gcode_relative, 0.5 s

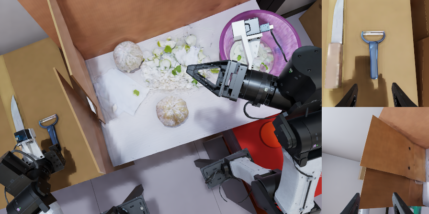R 274 -128 550, 67 73 -16, 17 -36 -92, 51. L 302 310 238, 55 -1 -84, -1 -100 0, 54. Camera 151 -2 999, 18 -8 -98, -40 -92 0

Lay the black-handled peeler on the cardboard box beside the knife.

T1 G91 G1 X0.0 Y0.0 Z0.0 A0.0 B0.0 C0.0 S51.8
T2 G91 G1 X0.1 Y-0.1 Z0.5 A0.0 B0.0 C0.0 S54.5
